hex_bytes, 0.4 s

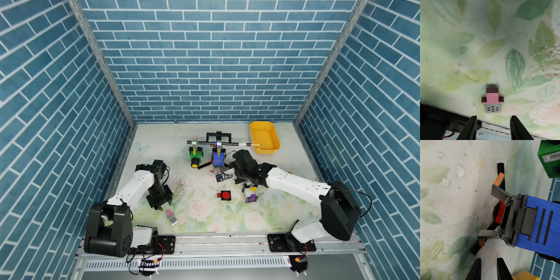R 104 759 429, -39 77 51, -26 -62 74, 18. L -203 818 274, 15 97 -19, 81 -1 58, 37. Camera 877, 1 77 64, 100 -1 0

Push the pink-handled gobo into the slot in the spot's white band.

8037FB803800800800D027FD7FE8CB7F57FC7FB982
